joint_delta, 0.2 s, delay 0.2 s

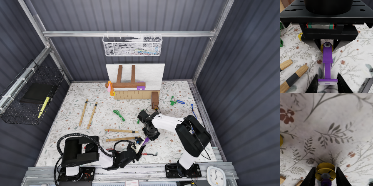R joints 41 96 52 -46 1 88, 206 -132 19, 2 -1 -100, -73 -69 0, 32. L joints -80 111 30 50 -31 -16, 151 -75 31, 63 -65 -43, -72 -69 -1, 29. Camera -131 -53 891, 64 -2 -77, -2 -100 0

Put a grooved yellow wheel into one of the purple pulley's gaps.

R518502502495495520468 L500500500500500500499
